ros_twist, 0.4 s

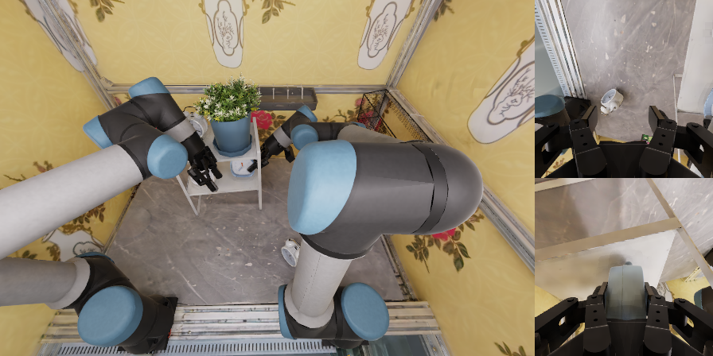R 493 -14 219, -16 71 -69, -97 0 23, 37. L 326 85 326, -24 -42 -88, 97 -2 -25, 59. Camera -65 -63 799, 65 -2 -76, -2 -100 1

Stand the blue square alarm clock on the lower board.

right_twist: {linear: {x: 0.000, y: 0.008, z: -0.006}, angular: {x: 0.00, y: 0.00, z: 0.00}}
right_gripper: {position: 0.000}
left_twist: {linear: {x: 0.000, y: 0.000, z: 0.000}, angular: {x: 0.00, y: 0.00, z: 0.00}}
left_gripper: {position: 0.059}
